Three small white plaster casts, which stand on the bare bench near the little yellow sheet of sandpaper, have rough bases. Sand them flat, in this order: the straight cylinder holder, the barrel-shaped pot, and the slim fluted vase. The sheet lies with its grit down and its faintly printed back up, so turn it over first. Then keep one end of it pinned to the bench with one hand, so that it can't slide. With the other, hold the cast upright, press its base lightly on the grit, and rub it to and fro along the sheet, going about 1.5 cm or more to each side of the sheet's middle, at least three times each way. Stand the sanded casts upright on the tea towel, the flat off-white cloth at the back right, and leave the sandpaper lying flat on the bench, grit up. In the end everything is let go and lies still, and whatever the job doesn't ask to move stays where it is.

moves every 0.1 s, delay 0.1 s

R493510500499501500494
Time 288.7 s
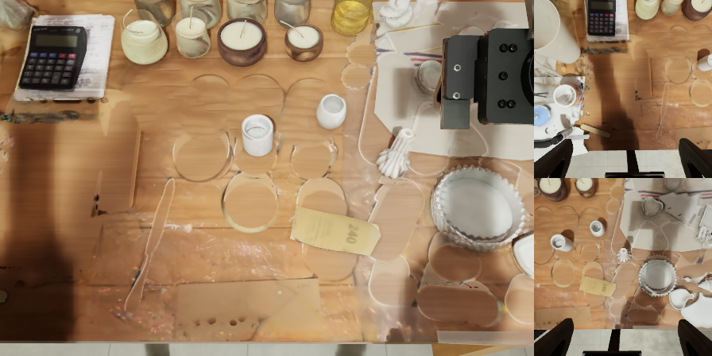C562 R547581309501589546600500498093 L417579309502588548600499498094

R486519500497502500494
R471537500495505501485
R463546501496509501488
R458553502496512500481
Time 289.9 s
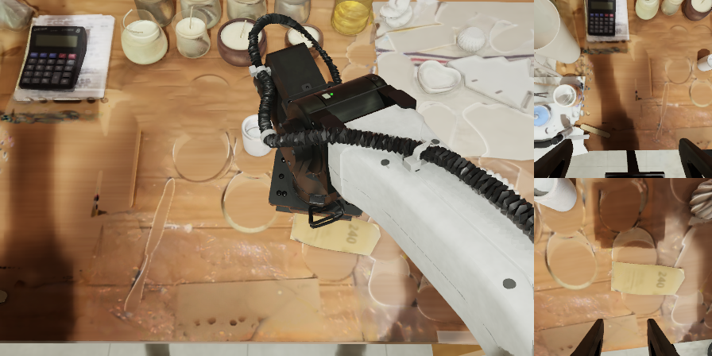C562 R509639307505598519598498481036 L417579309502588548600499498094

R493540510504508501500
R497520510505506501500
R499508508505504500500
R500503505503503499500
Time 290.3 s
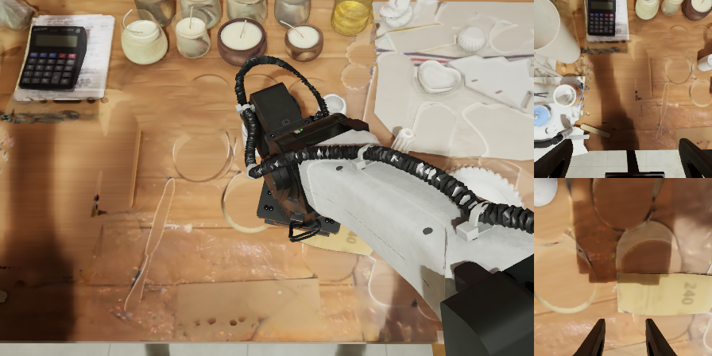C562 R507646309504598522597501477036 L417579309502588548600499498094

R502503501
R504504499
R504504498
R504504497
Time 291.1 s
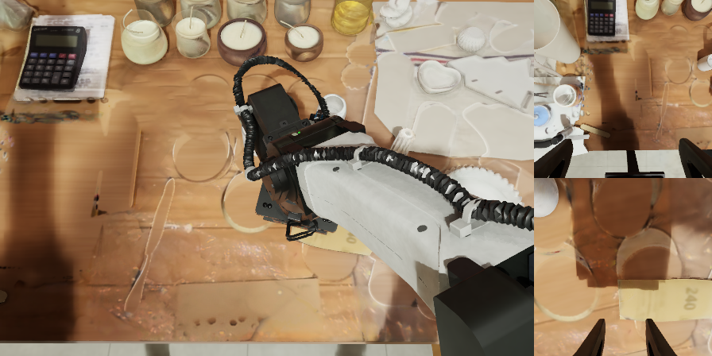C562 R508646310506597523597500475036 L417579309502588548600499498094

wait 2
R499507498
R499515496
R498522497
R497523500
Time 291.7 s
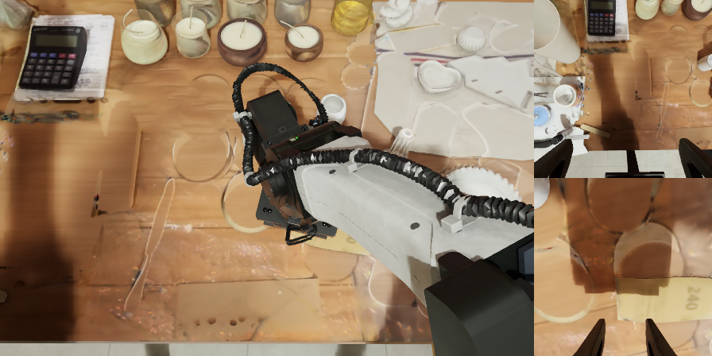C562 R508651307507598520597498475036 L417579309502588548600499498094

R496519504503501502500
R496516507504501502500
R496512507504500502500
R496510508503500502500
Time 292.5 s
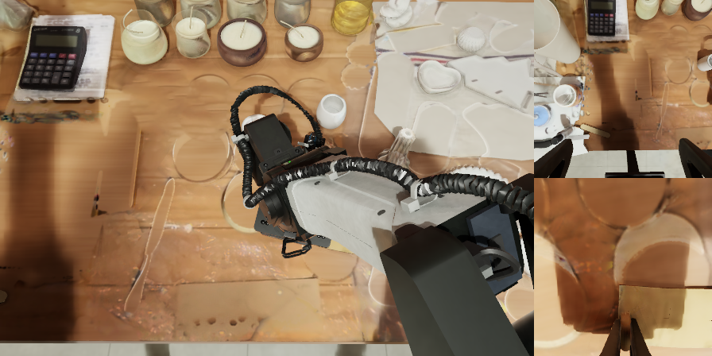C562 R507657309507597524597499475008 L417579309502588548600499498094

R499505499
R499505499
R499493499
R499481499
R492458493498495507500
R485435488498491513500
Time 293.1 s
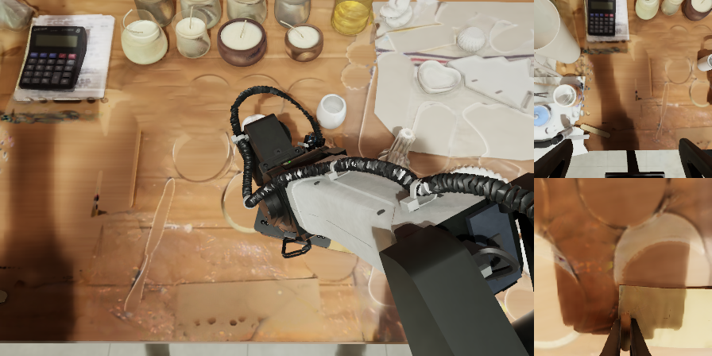C562 R507656308507597522597499476008 L417579309502588548600499498094

R472426479498482525500
R463430470498474533500
R458448459494468538500
R454460453493464540500
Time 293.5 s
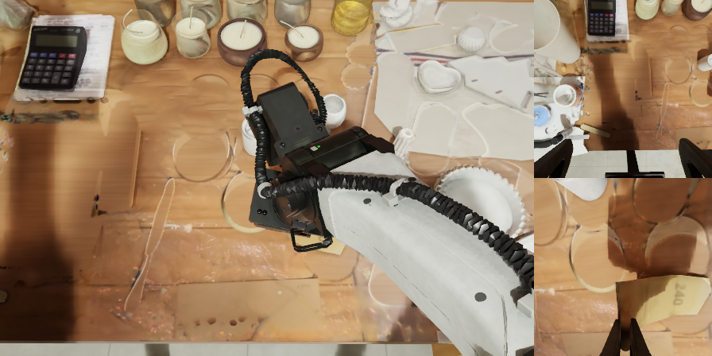C562 R498636304477594523596525492008 L417579309502588548600499498094

R453467452493464540500
R453468451494464541500
R459467460497470536500
R466467469499475532500
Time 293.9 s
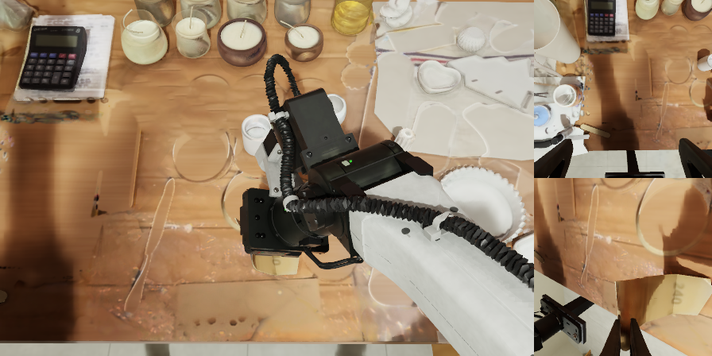C562 R486632291443582502582556515008 L417579309502588548600499498094

R476470481502483524500
R484474490504489517500
R490479495505493512500
R493481498505495510500
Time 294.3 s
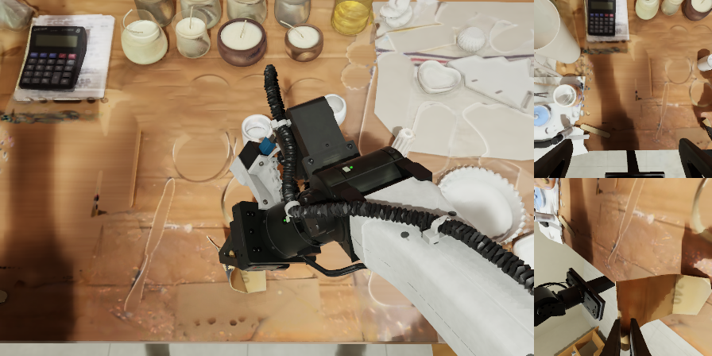C562 R482629287433574494571567521008 L417579309502588548600499498094

R494482499505496509500
R494483499505496508500
R495485500505497506500
R496490500503498504500
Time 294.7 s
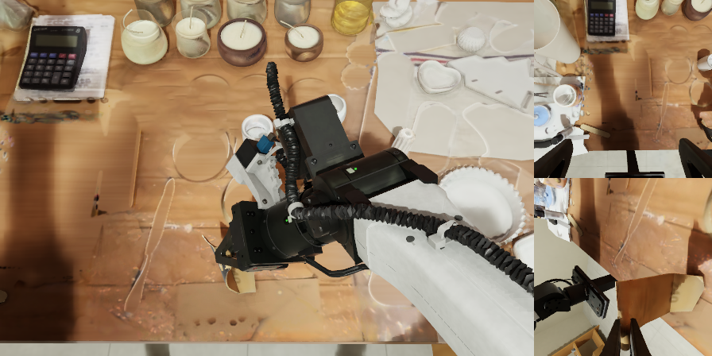C562 R480626286429570494567570526008 L417579309502588548600499498094

R498494501502499502500
R499497501
R499498502
R500498502
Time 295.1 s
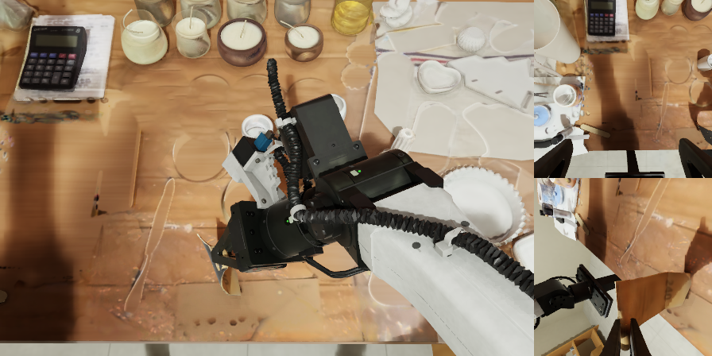C562 R480625286428569494565571527008 L417579309502588548600499498094

R500498502
R500498502
R500498502
R500499502
R500498502
R500498502
R500498502
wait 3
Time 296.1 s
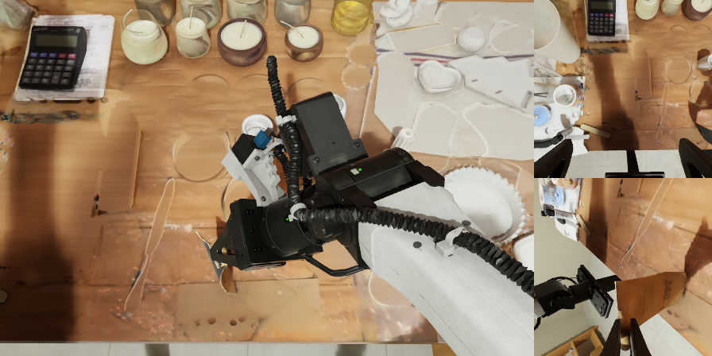C562 R480625287428569495565571528008 L417579309502588548600499498094

hold
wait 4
R509504503499500501500
R517507507499500502500
R532512512497499504500
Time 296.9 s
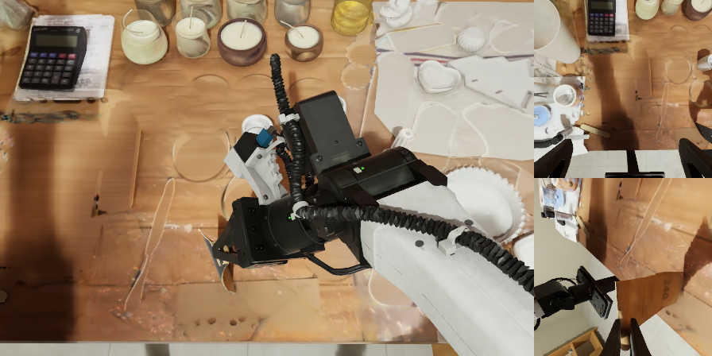C562 R483624290427569499566570527008 L417579309501588548600499498094

R540518512494497507500
R547521511492495509500
R547520508492493511500
R545518505493491512500
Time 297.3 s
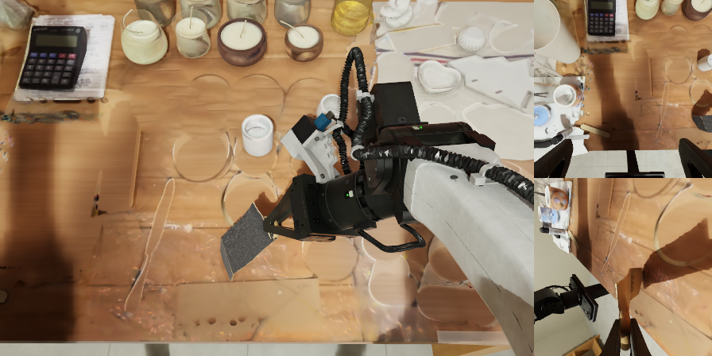C562 R500631299425566500565573522008 L417579309502588548600499498094

R543518504494491513500
R530527497494491512500
R518535491494492511500
R503533485494493509500 L509507497499499497500
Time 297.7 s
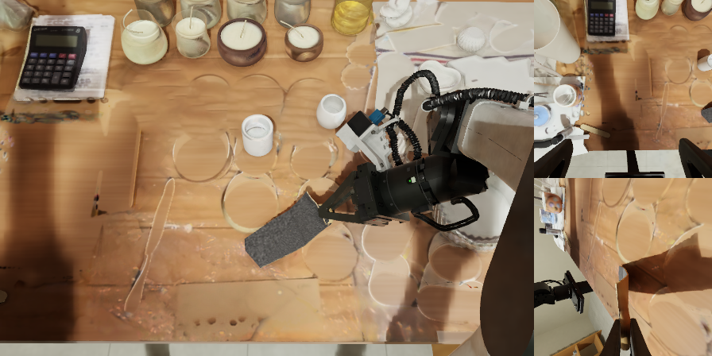C562 R515641305421561497559577523008 L417579309501588548600499498094

R497528486495495508500 L518514493498499494500
R496516489496498506520 L537526486497498489487
R495510489496499505520 L550531482498496484487
R494506488495500505512 L560535480498494480483
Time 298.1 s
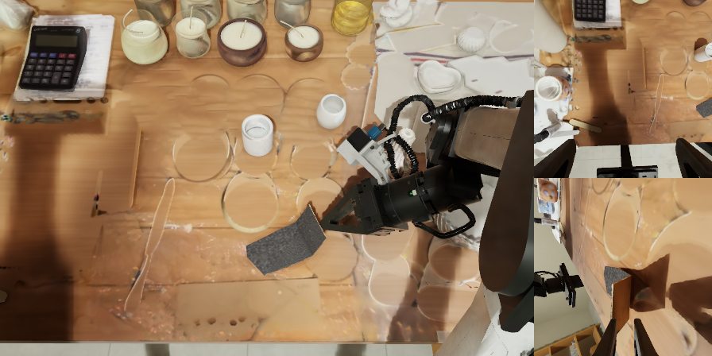C562 R516647304420560494556578527027 L428591302510591540600491497080

R493505487493500505500 L563536482498491477489
R503499491494500502500 L565537485498490475484
R513493495496501498500 L566537486497489474489
R509485509504503487515 L567536487497488474485
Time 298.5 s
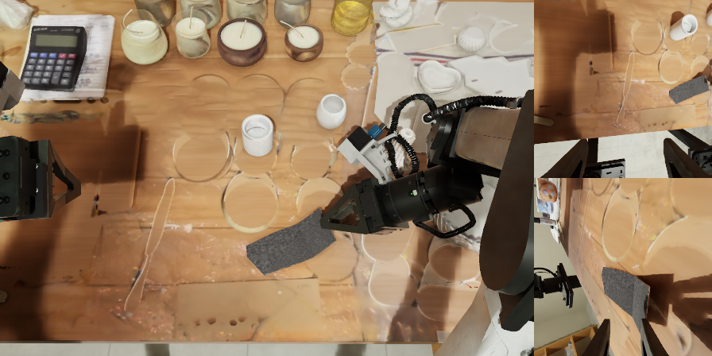C562 R518646306421561496558577528031 L447607293525591533596472502060

R501478521511504477515 L568534488498488473490
R481474532519506469521 L569535492497487472484
R467477541524508465514 L570534496497486471489
R462488545524513465521 L572534505497486470484
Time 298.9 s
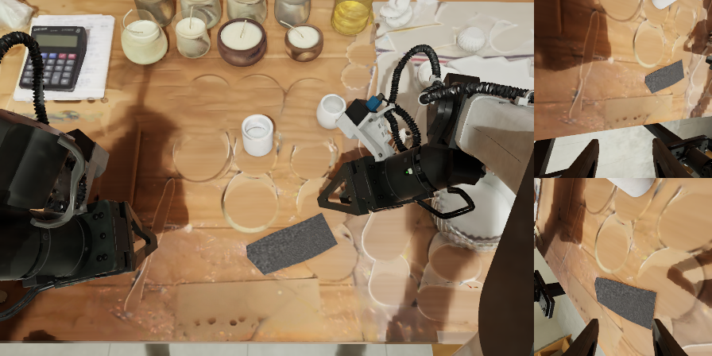C562 R510636315442581512576548545058 L466624285541587527589455511040

R465496549524517465514 L573534512497487469489
R469503558524520468516 L571532522497488469485
R471504566525520470510 L569528528498489470490
R481505566521518479506 L560513530501491472491
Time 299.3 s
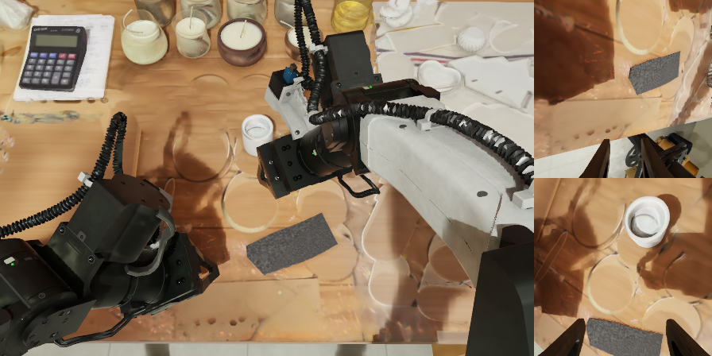C562 R498637325467590529587516547077 L481641285552582523579444525023

R489509559515515487500 L552502528504494475495
R500506539510512493500 L537489522505496480500
R503502525507509496500 L525485514505498485500
R501498516506506498500 L516485507504500490500
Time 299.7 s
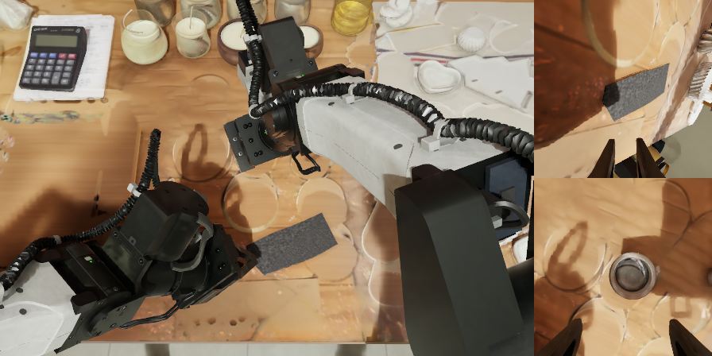C562 R495640336480590539591503541078 L491644291562573528567432529019

R500497513505505499500 L510490502502501493500
R499497512505504500500 L508494499501501495500
R498498512504504500500 L506496499500501496500
R498498510504503500500 L505497499
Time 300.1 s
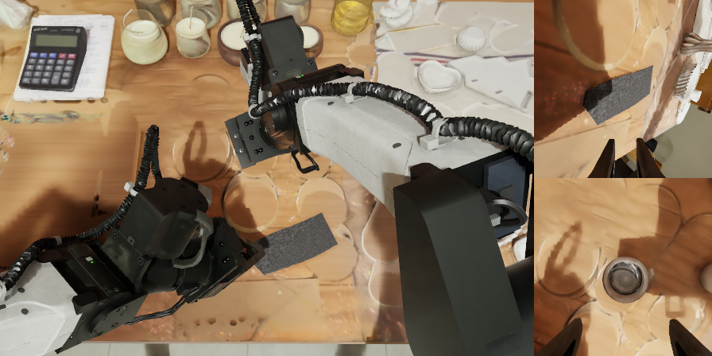C562 R495639339481589542593501538078 L493641292566569529564428528019

R499500507502502500500 L503498499
R500501502
hold
hold
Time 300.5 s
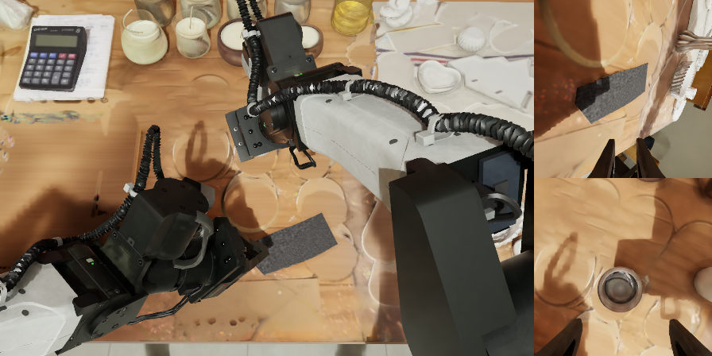C562 R495639340482588544593501536078 L494641292567568529563427527019

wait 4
R498505501 L498501503500500501491
R496510503 L497500505500501501491
R493519508 L496505507500501501490
R491525512 L496509509501502501495
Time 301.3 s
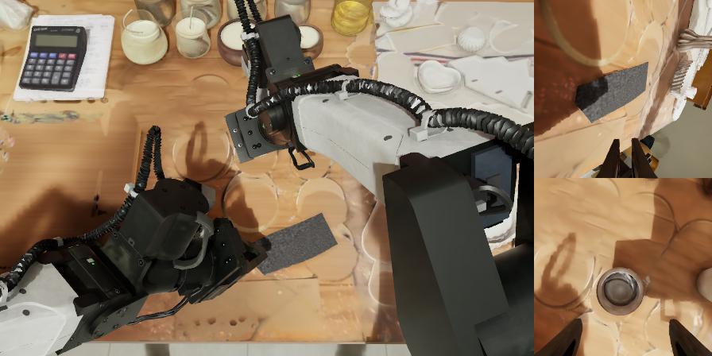C562 R495642341482589543593501537078 L494642292567569528563427528006

R491526515 L497513509502502501494
R492523517 L499514508503502500500
R493515516503501501500 L500513506503502499500
R494509515504501501500 L500511506504502499500
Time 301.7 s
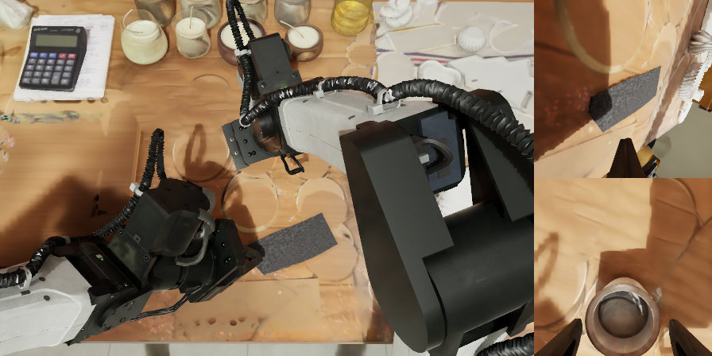C562 R493653344483589541593501537078 L493648292566570525564429529000

R496502510503500501500 L500507507504501499500
R497499507 L500504507504501499500
R498498504 L500503507504501499500
R499498503 L499503506504501499500
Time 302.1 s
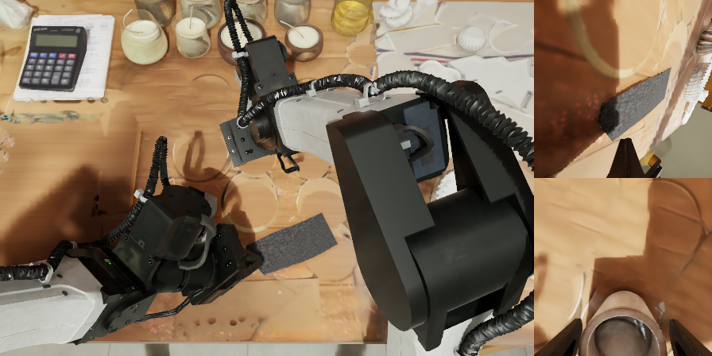C562 R492653346482588543593501537078 L494650293567570526564428529000

L499502505503501500500
L498500505503501500500
L498498506503501500500
L498499505503501500500
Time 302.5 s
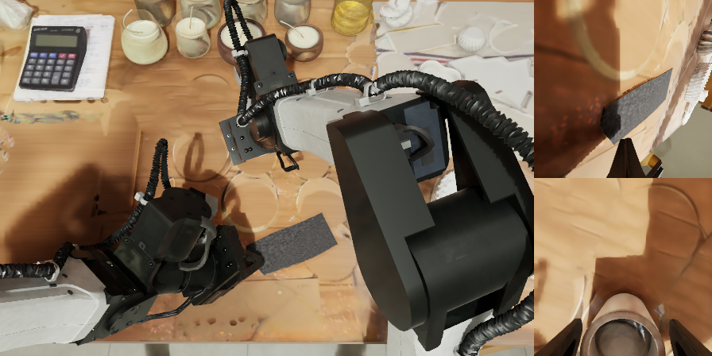C562 R492653347482588543593501537078 L494651293567569526563428528000

L498499505
L499499503
L499500502
hold
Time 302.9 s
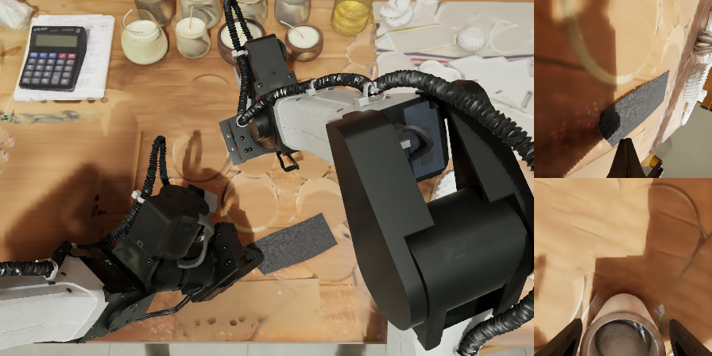C562 R492653347482588543593501537078 L493651294568569527563427526000

hold
hold
hold
R500500500500500500494 L500500500500500500504
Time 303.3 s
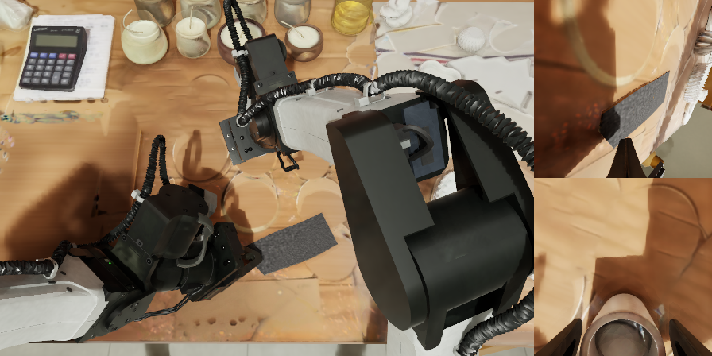C562 R492653347482588543593501537077 L493651294567569527564427526000

R500500500500500500494
R500500500500500500488
R500500500500500500488
R500500500500500500488
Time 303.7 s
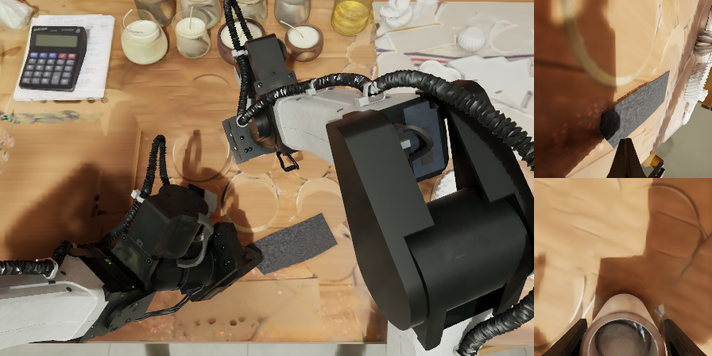C562 R492653347482588543593501537063 L493651294567569527564427526000

R500500500500500500488
R500500500500500500488
R500500500500500500488
R500500500500500500488
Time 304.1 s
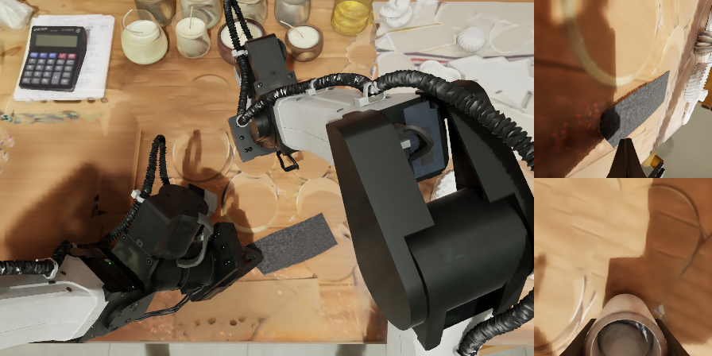C562 R492653347482588543593501537050 L493651294567569527564427526000

R500500500500500500494
R500500500500500500494
R500488499500500500494 L499503501
R500476499500500500504 L498507503
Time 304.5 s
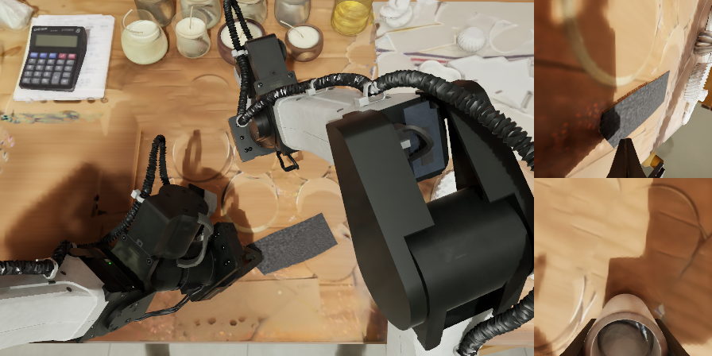C562 R492653347482588543593501537050 L493651294567569527564427526000

R508464482 L497509501
R516454463 L497510499499500501500
R527459439 L498508497499501501500
R534472424 L497507497498500502500
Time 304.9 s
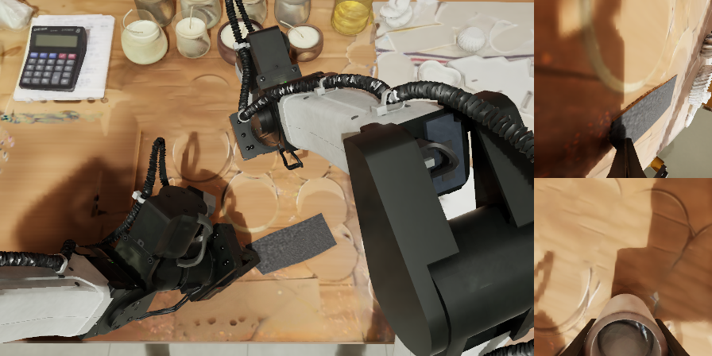C562 R495642337482587545593501537050 L492654294567570527564428527000

R538490417 L496508496
R538501417 L495509495498500503500
R533508425 L495509495498500503500
R530512434 L495509495497500503500
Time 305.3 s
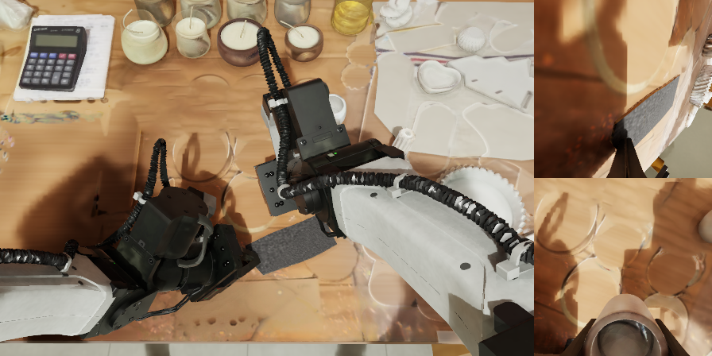C562 R505642312482588545593501537050 L492654295567569527564428526000

R521521456 L495509495497500503500
R514527473 L495508495497500503500
R508525489 L495509495497500503500
R506518499 L495509495497500503500
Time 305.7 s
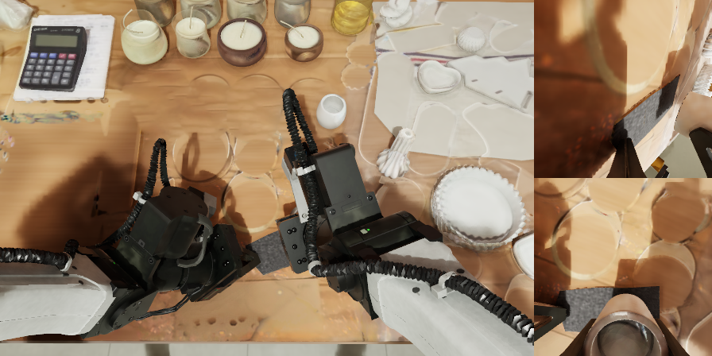C562 R509649303483589541593500537050 L492654295567569526564428526000

R504513503503499501500 L495508495497499503500
R502510502504499502500 L495508495498499503500
R501510499503498502500 L495508495498499503500
R502509496502498501500 L495508495497499503500
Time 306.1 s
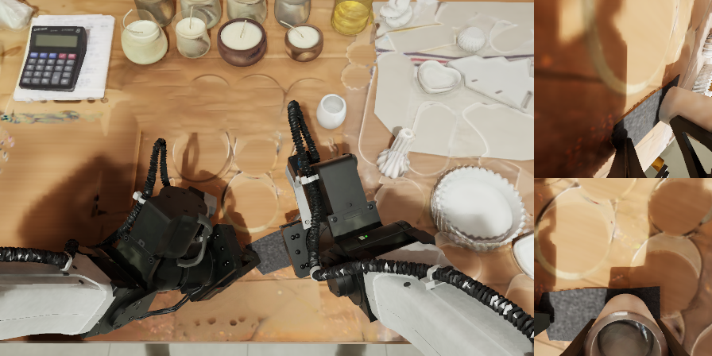C562 R510652304484589543593500536050 L492654295568569526564428526000

R503509494 L495508495497499503500
R504510492 L495507495497499503500
R504510491 L495507495497499503500
R504509491 L495506496498499503500
